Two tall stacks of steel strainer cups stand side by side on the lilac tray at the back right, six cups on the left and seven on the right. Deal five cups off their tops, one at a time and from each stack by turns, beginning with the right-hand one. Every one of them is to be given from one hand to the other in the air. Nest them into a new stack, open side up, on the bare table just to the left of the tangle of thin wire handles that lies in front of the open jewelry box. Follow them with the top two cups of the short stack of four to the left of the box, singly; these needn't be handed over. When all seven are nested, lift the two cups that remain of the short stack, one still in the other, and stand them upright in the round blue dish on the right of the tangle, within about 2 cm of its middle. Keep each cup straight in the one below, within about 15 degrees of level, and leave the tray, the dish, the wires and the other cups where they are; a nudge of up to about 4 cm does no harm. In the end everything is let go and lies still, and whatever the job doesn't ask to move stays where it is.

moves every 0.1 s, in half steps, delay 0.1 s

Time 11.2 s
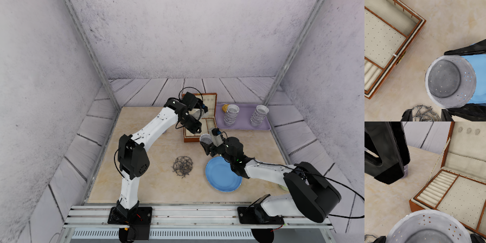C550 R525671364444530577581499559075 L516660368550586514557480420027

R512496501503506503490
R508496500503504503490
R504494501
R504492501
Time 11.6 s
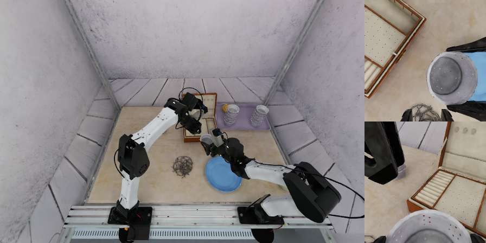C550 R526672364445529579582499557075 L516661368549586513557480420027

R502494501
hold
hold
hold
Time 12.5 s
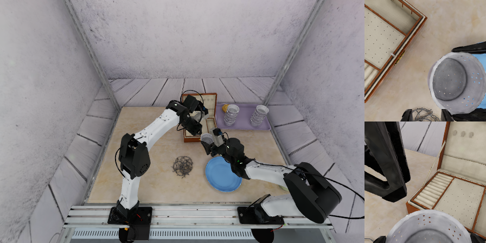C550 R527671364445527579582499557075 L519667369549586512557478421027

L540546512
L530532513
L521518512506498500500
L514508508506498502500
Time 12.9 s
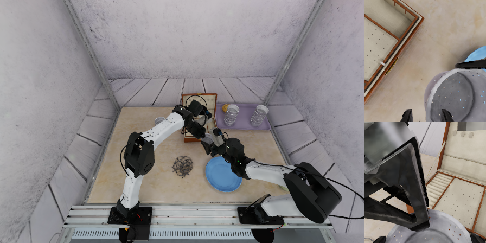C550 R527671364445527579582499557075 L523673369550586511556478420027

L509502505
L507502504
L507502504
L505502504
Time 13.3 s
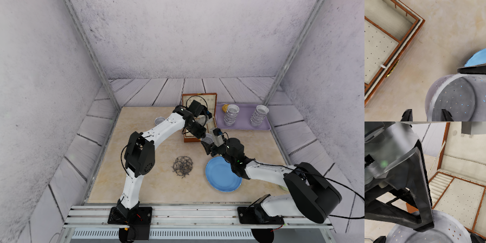C550 R527671364445527579582499557075 L524673370550586512557479420027

L506500502
L505496504
L503494503
L501494504
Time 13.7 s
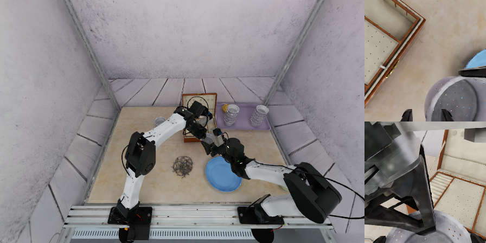C550 R527671364445527579582499557075 L524674370549586513557480420027

L501494502
L501494502
L501494502
L501496502
hold
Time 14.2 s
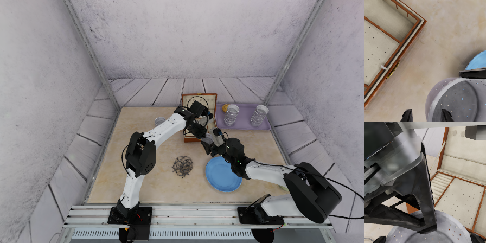C550 R527671364445527579582499557075 L525674370549586514557480420027

hold
hold
hold
L500502500500500500474
L500500500500500500474
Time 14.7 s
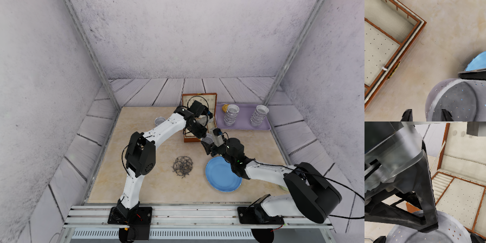C550 R527671364445527579582499557075 L525673370550586513557479420011

L498502499500500500491
L494502498
L494502498501506502500
L494502498501506502500
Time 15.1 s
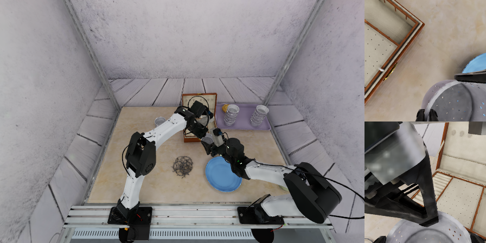C550 R527671365446528580583498556074 L526673370550586514559479422006

L494502498501506502496
L496502499502506501496
L496502499501506502496
L496502499501506502496
R500500500498500501519 L496502499501506502496
R500500500498500501519 L496502499
R500500500499500502513 L496502499
L502500499495492496497
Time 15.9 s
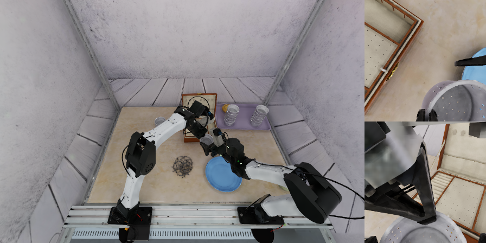C550 R527671364445528579582499557092 L524674370548587513553483417005

L509496498495490495497
L509496498495490495497
R514500481 L492496521495490495497
R528500460 L477496543497492495497
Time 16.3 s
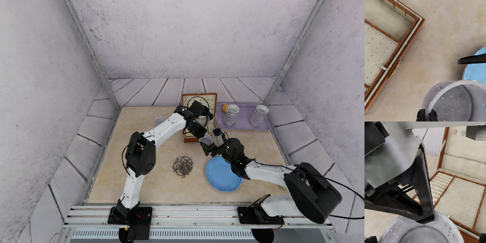C550 R527671364445528579582499557092 L524674370548587513554482418005

R550500456500504500500 L451500555497492497497
R564500466501506498500 L431504553499490498497
R585510516497514497500 L401518503496486499497
R599520553493518496500 L384530456496482501497
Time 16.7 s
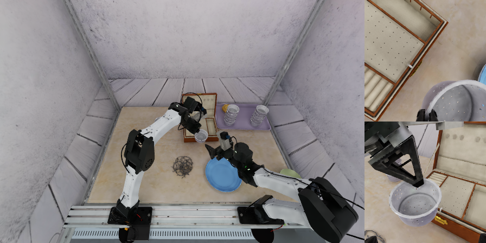C550 R537668359448524582585500553092 L514677379547587516561480423005

R608526581493518494500 L370524423498478499497
R603518590495516495500 L374494433510474493497
R596496594503514497500 L377482450519470491497
R592482599509512496500 L371494455517466492497
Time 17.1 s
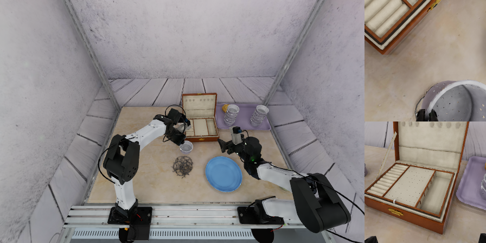C550 R558675372463532587592503538092 L490685364543589515570478432005

R596480602511514497500 L370510454514466496497
R597484605509516496500 L365520449511466497497
R588488615509518496500 L371526449509464498497
R579490624508520494500 L377528450508464500497
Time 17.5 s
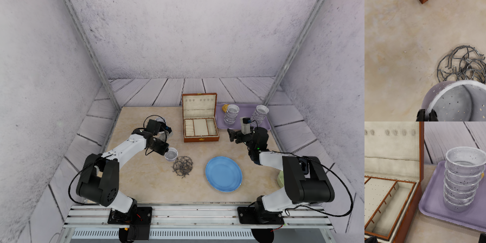C550 R575674389474530592597503526092 L467690354539589524582478448005

R551496621508518494500 L409538463508478500497
R532500613505518495500 L433548473508490500497
R516500575504514495500 L468536489508500500497
R507502548503510497500 L490518497511504499497
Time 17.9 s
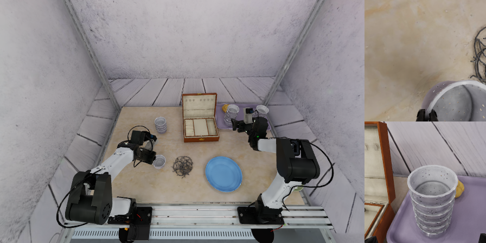C550 R582674406482528594598501519092 L453698347534590528589479459005

R502502521501506498500 L504498507511506497497
R502506515 L507496506509504496497
R502506513 L504496499505504497497
R501506513 L503498497
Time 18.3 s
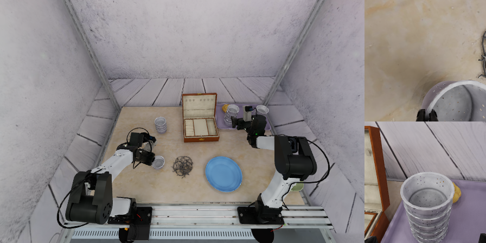C550 R582673407483528595598500518092 L453698349535589531588481457005

R501506513 L504498495
R501506513 L504498495
R501506511 L504498495
R500506506 L503498497
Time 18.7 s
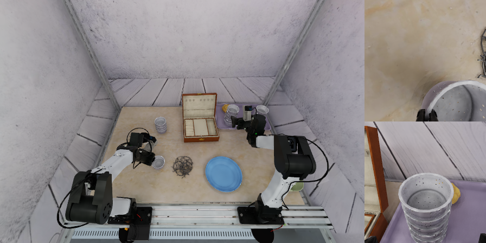C550 R583674408484528595599500517092 L453698348535589530587480456005

hold
hold
hold
hold
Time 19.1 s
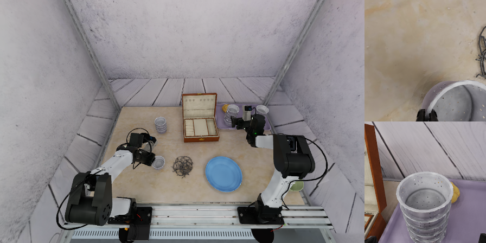C550 R583674409485528595599500516092 L453697348536588531587480455005

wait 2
R492500527 L502512501501500496497
R486502556 L504524501502500492497
R484504572 L504534501500500494497
R487510567 L503538505
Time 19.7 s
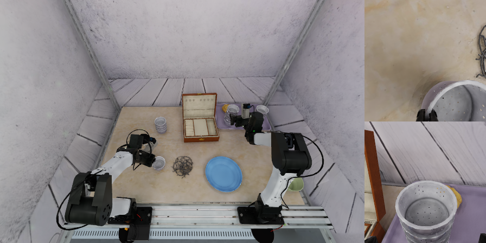C550 R581673417484526595599499517092 L454700347538587531587478455005

R492512558 L502534509
R495514555494502500500 L500530508
R497514539494502500494 L500520506
R498516520494502500494 L500514506
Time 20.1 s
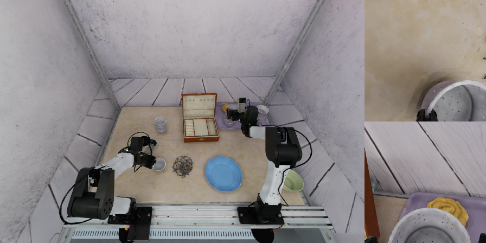C550 R579673427484525595599499517090 L454704348539587531586478455005

R501518502494502500500 L499512504
R502514499 L499510502
R502512499 L498512499
R502510499 L499512498
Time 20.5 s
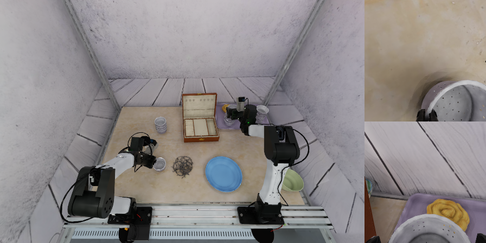C550 R579674427484526595599499517086 L454704348539586533586478454005

R502510499 L499512498
R502508499 L499508498
R501506498 L498504499
hold
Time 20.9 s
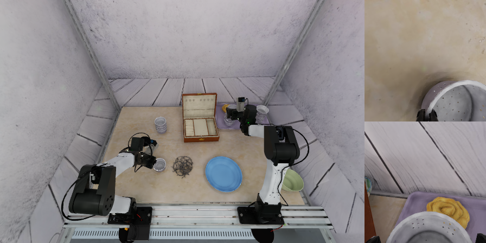C550 R579675427484528595599499516086 L454705348539587531586478455005

hold
hold
hold
R500500500500500500480 L500500500501500498523
R500500500500500500480 L500500500501500498523
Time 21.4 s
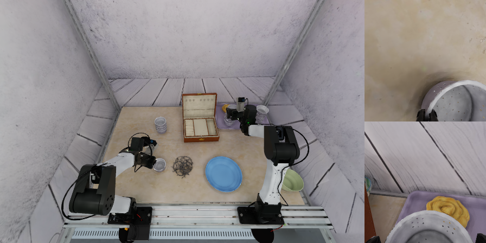C550 R579675427485528595599500516077 L454706348539587531586477455010

R500500500500500500489 L500500500501500498517
R500500500500500500490
R500500500500500500490
R500500500500500500490
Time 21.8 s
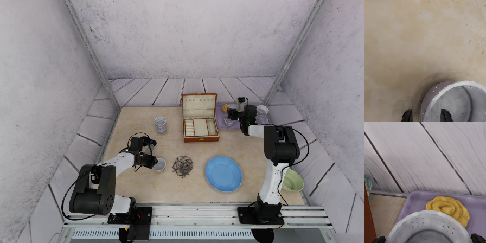C550 R579675427485528595599500516077 L454706348540586531586477455026

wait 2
R500476500 L500478500
R500452500 L500454500
R501428496 L512430503502502501500
R503402490 L521408514504504501500
R507400448506494500490 L558400523504512501500
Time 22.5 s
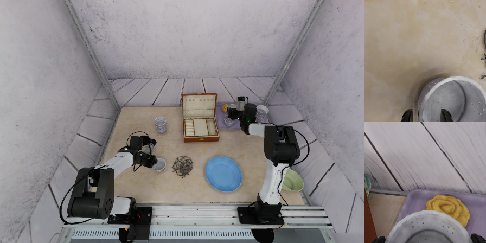C550 R579673427485532593599500516077 L455699349540586532586477454026

R513406410508486500490 L587402523499518502500
R496438370508480500490 L608404523497522503500
R476474350504474499490 L607410526495520505500
R429496357505468497490 L602416527494518507500
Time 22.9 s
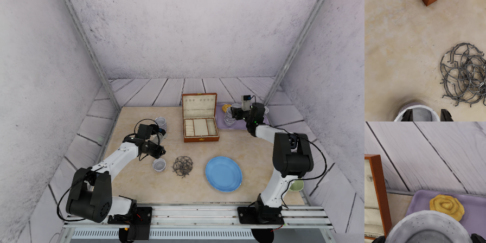C550 R581665411481531593598502520077 L473682355547584528577478440026

R393494372509464496490 L602416527494516507500
R368486387513464498490 L606418528495518509500
R360482393515466498490 L608420529495520509500
R367484398517470499490 L612432530495520509500
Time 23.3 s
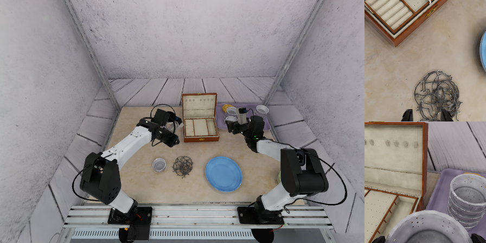C550 R561669391464534587593503537077 L493668362550583522567479429026

R376488402515476500490 L615444529495520509500
R382492404515480500490 L604466523495518509500
R386494405514482502490 L592482520495516509500
R403492416513486504490 L550496506495508511500
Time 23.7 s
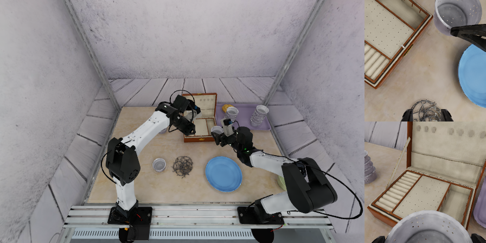C550 R538672374450533580585501553077 L513660369553583516557479421026

R420490429512490503490 L521500500495504509500
R458480459511498505490 L498500491497500510500
R485476481511504505490 L495494495500500506500
R505474495510506507490 L499492498
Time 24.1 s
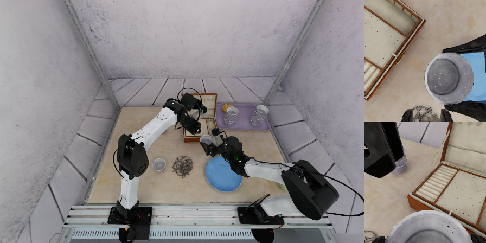C550 R525674364444533576581500559077 L516661369551585512556478420026

R511476499511506505490 L499494502
R507478496509504505490 L500492500
R507480496509502505490 L499492502
R506480493509500505490 L499494502
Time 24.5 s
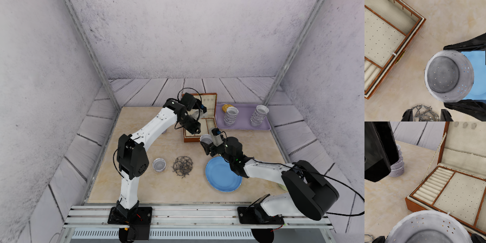C550 R526673365446531578582499557077 L516660369551585513556478420026

R504480495507500504490
R501484498505500504490 L501504498
R500492500 L501504498
hold
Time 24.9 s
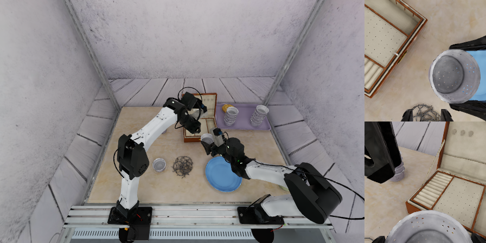C550 R527670365445527579582499557077 L516660369550586513557480420026

R501504498
R501506498
R500504500
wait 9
L517516499
L534532499
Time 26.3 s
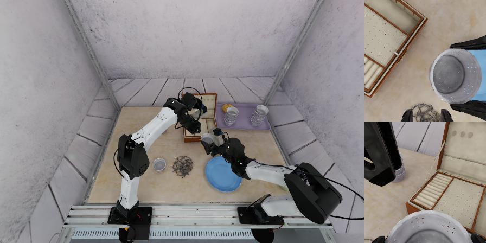C550 R527671364445527579582499557076 L516660369550586514557480420026

L544548500
L543562502
L535566508498496501500
L530562513498494501500
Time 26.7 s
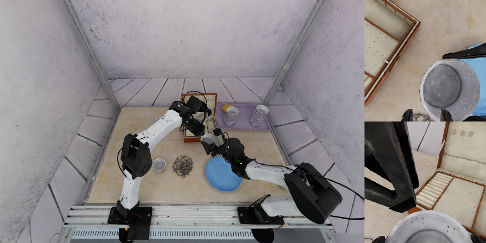C550 R527671364446528579582499557076 L522667368550586512554480418026

L521544514500492500500
L514530510500494500500
L507518504
L503514503
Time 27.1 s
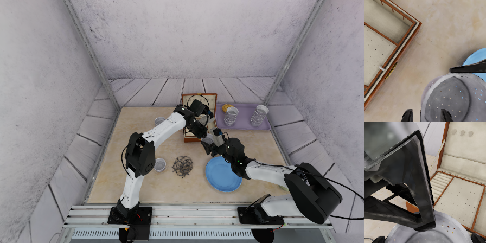C550 R527671364446528579582499557076 L525671369550586513555480419026

L501514502
L500516500
L500516500
L498516499
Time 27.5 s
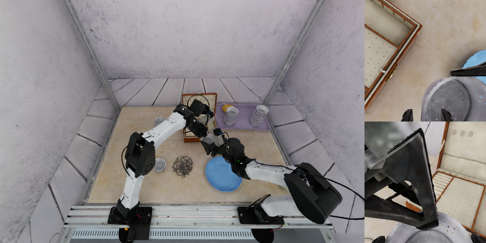C550 R527671364446528579582499557076 L525671370550585514555480419026

L499514498
L499512498
L500506500
hold
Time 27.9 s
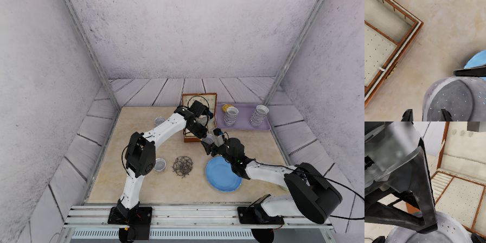C550 R527671364446528579582499557076 L525673369549586513557480420026

hold
hold
hold
L500500500500500500474
L500500500500500500474
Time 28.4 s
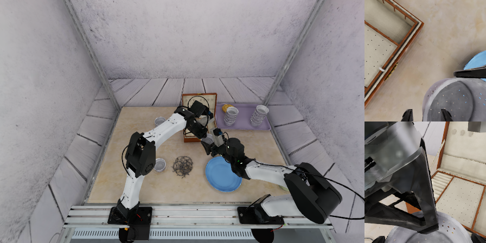C550 R527671364446528579582499557076 L525673370550586514557480420010

L500500500500500500491
L499500496
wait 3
L499498496
hold
hold
R500498500500500500517
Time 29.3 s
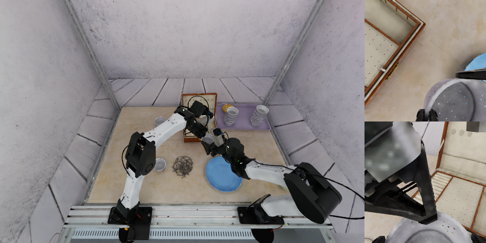C550 R527671365446528579583499556076 L525673370549586514558480421006

R500498500500500500517
R500498500500500500512
L501494498
R502502499 L502494501
